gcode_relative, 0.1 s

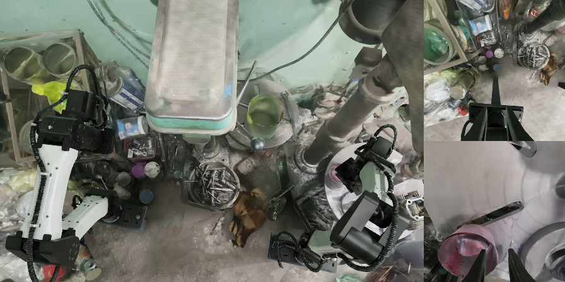R 251 -420 16, 9 -9 -99, -70 -72 0, 26. L 167 324 196, 24 2 -97, 9 -100 0, 23. Camera -70 -34 1041, 34 7 -94, 20 -98 0

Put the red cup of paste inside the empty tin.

T1 G91 G1 X0.4 Y-0.2 Z0.5
T2 G91 G1 X0.0 Y0.0 Z0.0 A0.0 B0.0 C0.0 S23.7
